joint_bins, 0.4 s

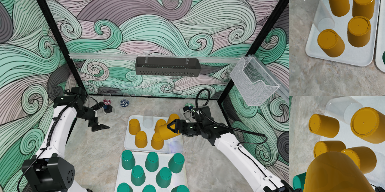R joints 18 84 70 -37 -30 28, 336 -104 213, 38 65 -66, 18 -75 -63, 75. L joints 8 96 99 -79 40 88, 348 245 253, 27 -61 -74, -96 -17 -21, 92. Camera -46 39 852, 69 3 -72, 5 -100 1

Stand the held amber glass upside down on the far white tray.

136 130 135 101 173 92 96 129 127 126 128 128 129 255
